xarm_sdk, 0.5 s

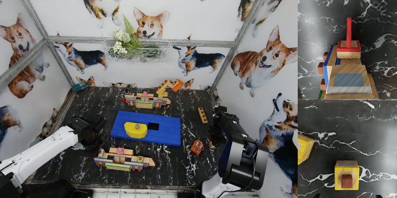R 278 -443 71, -1 -26 -97, -100 1 1, 53. L 184 205 108, -1 1 -100, 100 -7 -1, 31. Camera -49 -51 803, 65 0 -76, 2 -100 2
right.set_servo_cartesian([277.5, -442.8, 71.4, 179.5, -14.9, -90.2])
right.set_gripper_position(490)
left.set_servo_cartesian([183.9, 205.3, 107.6, -179.5, -0.3, 86.0])
left.set_gripper_position(288)

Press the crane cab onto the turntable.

right.set_servo_cartesian([277.3, -445.9, 42.3, 180.3, -14.7, -90.8])
right.set_gripper_position(496)
left.set_servo_cartesian([183.3, 206.1, 100.5, -179.7, -0.3, 85.9])
left.set_gripper_position(0)
